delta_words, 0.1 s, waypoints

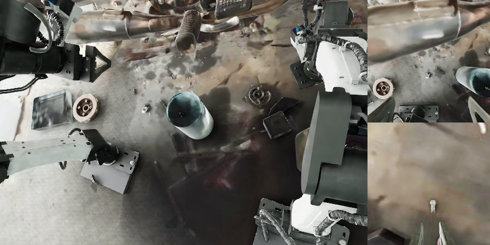R 140 673 300, -2 97 22, 96 -5 29, 22. L -346 398 283, 16 89 44, 94 1 -35, 94. Camera 712, -29 92 27, 95 30 0

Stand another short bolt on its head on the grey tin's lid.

R up 5 away 19 tipaway 4 cw 1 tipleft 2 open 1 L right 0
